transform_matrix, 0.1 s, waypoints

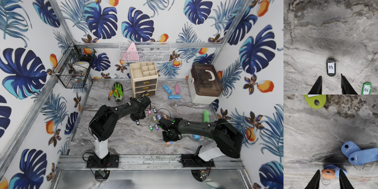R 136 -134 25, 0 0 -100, 7 -100 0, 33. L 289 87 61, 17 6 -98, 22 -98 -2, 33. Camera -131 62 892, 62 -1 -79, -1 -100 0
right matrix: 0.997 0.073 -0.003 0.136 0.073 -0.997 0.000 -0.134 -0.003 -0.001 -1.000 0.025; gripper: 0.033
left matrix: 0.962 0.218 0.167 0.289 0.211 -0.976 0.061 0.087 0.176 -0.024 -0.984 0.061; gripper: 0.033

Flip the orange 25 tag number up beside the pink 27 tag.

right matrix: 0.998 0.067 -0.012 0.134 0.067 -0.998 -0.003 -0.134 -0.012 0.002 -1.000 0.020; gripper: 0.034
left matrix: 0.963 0.216 0.162 0.289 0.208 -0.976 0.064 0.087 0.172 -0.028 -0.985 0.061
